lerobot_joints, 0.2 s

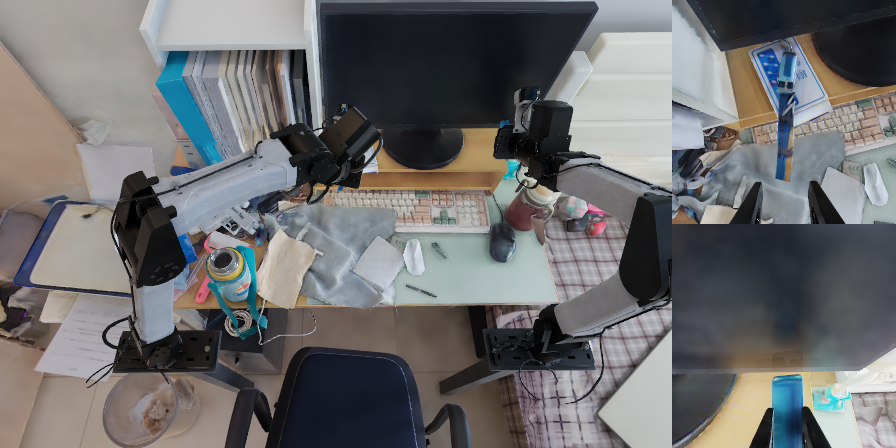R joints 5 90 53 3 5 3, 453 -360 214, 83 -1 -56, -1 -100 0, 20. L joints -55 114 104 -50 -23 -35, 336 18 247, 59 -16 -79, -25 -97 1, 33. Camera -153 28 895, 48 1 -88, 0 -100 -1
{"right_j1.pos": 4.9, "right_j2.pos": 89.9, "right_j3.pos": 53.0, "right_j4.pos": 2.9, "right_j5.pos": 4.6, "right_j6.pos": 2.8, "right_grip.pos": 21, "left_j1.pos": -55.4, "left_j2.pos": 113.5, "left_j3.pos": 103.7, "left_j4.pos": -49.8, "left_j5.pos": -23.0, "left_j6.pos": -34.6, "left_grip.pos": 35}

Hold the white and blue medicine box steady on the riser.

{"right_j1.pos": 4.8, "right_j2.pos": 92.0, "right_j3.pos": 52.1, "right_j4.pos": 0.9, "right_j5.pos": 3.4, "right_j6.pos": 2.6, "right_grip.pos": 17, "left_j1.pos": -55.3, "left_j2.pos": 113.8, "left_j3.pos": 103.7, "left_j4.pos": -49.9, "left_j5.pos": -22.8, "left_j6.pos": -34.5, "left_grip.pos": 36}
